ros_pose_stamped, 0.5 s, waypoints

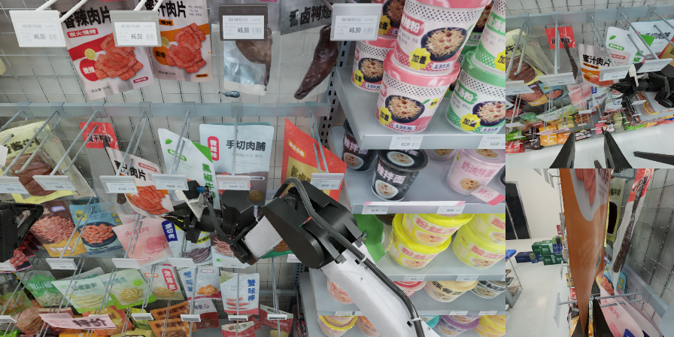R 400 220 1288, 18 98 3, 98 -18 0, 2. L 204 340 1537, 83 -15 -54, -17 -98 1, 25. Camera -104 13 1908, 73 0 -68, 0 -100 0
right_pose: {position: {x: 0.3996, y: 0.2197, z: 1.2875}, orientation: {x: -0.535, y: -0.446, z: -0.550, w: 0.461}}
right_gripper: {position: 0.0024}
left_pose: {position: {x: 0.2037, y: 0.3396, z: 1.5368}, orientation: {x: 0.874, y: -0.075, z: 0.479, w: 0.045}}
left_gripper: {position: 0.0250}

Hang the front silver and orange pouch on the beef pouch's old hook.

right_pose: {position: {x: 0.4098, y: 0.2239, z: 1.2872}, orientation: {x: -0.544, y: -0.433, z: -0.554, w: 0.457}}
right_gripper: {position: 0.0000}
left_pose: {position: {x: 0.2038, y: 0.3394, z: 1.5368}, orientation: {x: 0.873, y: -0.075, z: 0.479, w: 0.045}}
left_gripper: {position: 0.0253}
